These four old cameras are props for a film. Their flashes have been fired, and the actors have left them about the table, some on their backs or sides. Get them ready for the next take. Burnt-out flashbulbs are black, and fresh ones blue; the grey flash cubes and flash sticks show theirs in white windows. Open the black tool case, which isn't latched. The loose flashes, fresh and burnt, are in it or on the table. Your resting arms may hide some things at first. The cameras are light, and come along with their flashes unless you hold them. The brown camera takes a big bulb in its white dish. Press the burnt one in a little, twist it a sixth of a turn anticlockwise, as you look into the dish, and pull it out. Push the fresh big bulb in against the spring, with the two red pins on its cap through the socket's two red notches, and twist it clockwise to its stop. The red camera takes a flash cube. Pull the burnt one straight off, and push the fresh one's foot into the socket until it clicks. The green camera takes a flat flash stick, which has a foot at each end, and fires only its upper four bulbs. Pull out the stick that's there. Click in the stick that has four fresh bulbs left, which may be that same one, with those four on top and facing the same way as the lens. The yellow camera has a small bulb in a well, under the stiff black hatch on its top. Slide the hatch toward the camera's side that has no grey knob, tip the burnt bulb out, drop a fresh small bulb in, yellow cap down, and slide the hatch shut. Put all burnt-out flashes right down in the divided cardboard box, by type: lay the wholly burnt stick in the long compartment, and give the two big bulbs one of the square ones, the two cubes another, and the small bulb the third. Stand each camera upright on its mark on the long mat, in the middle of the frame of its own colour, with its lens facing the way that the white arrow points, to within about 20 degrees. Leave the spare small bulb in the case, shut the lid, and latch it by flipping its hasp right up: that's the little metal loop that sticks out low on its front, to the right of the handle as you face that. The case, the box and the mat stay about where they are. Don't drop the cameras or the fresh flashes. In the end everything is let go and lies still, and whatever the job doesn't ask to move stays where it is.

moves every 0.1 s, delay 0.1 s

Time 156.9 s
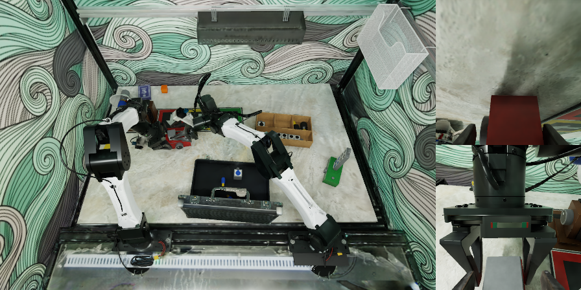C558 R446699394406529480480504598055 L443715385550586507483502599057

R497510497 L498501504
R497510497 L499501502
R497510497 L499501501
R498509497
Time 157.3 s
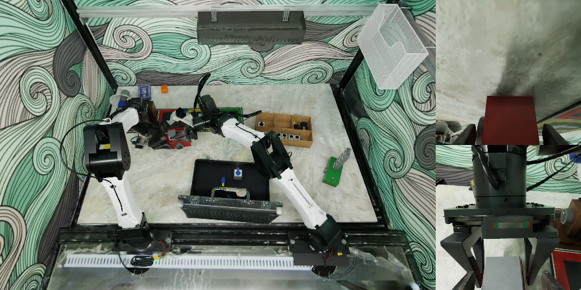C558 R446700394406529480480505598055 L443715386550586508483500599057

R499506498
hold
hold
hold
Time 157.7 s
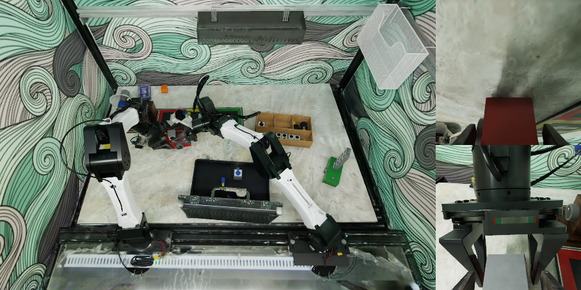C558 R446702394407530479480506598055 L443715386549586509483500598057

R500499501501500501461 L500500500499500500468
R500499501501500501461 L500500500499500500468
R500499501501500501479 L500500500499500500483
R501500502501500500485 L500499500499500500484
